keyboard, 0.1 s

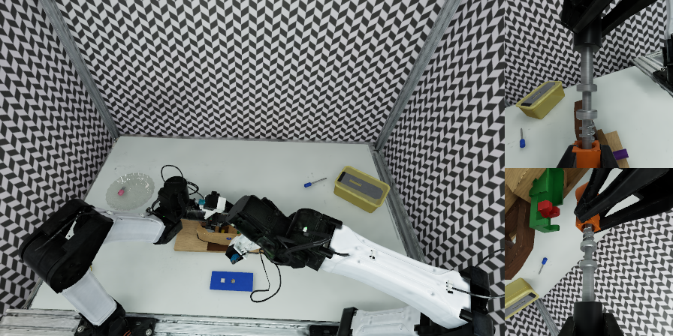R 35 552 333, -8 64 76, -67 -60 43, 20. L -21 630 367, 99 4 -10, -11 30 -95, 18. Camera 817, 1 76 65, 100 -1 0

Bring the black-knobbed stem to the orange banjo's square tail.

R> a1 f1 x20 L> x18
